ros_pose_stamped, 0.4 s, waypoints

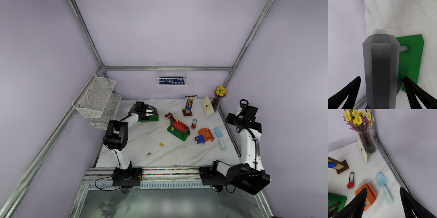R 291 -442 264, 63 -31 -71, -44 -90 0, 66. L 489 197 110, 69 -25 -68, -71 -1 -71, 90. Camera -125 63 892, 63 -2 -77, -1 -100 1
right_pose: {position: {x: 0.2910, y: -0.4424, z: 0.2641}, orientation: {x: 0.901, y: -0.212, z: 0.370, w: 0.084}}
right_gripper: {position: 0.0660}
left_pose: {position: {x: 0.4892, y: 0.1966, z: 0.1096}, orientation: {x: -0.617, y: 0.679, z: -0.353, w: 0.184}}
left_gripper: {position: 0.0904}

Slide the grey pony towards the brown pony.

right_pose: {position: {x: 0.2917, y: -0.4426, z: 0.2651}, orientation: {x: 0.901, y: -0.210, z: 0.371, w: 0.082}}
right_gripper: {position: 0.0668}
left_pose: {position: {x: 0.5011, y: 0.1904, z: 0.0996}, orientation: {x: -0.616, y: 0.680, z: -0.352, w: 0.185}}
left_gripper: {position: 0.0906}
